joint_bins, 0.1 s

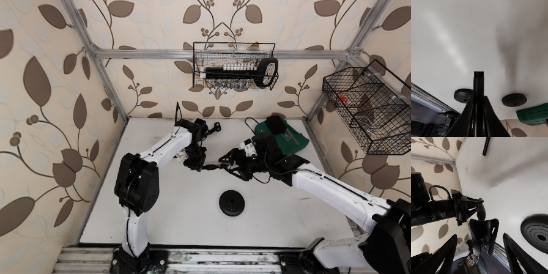R joints 33 85 61 -20 -28 65, 295 -16 196, 28 75 -60, -19 -56 -80, 76. L joints -28 116 101 -74 12 -98, 336 95 109, -8 -18 -98, 94 -34 -2, 16. Camera -55 62 802, 63 1 -77, 1 -100 0

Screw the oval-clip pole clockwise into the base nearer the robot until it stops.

128 128 128 128 128 128 208 128 128 128 128 128 128 0
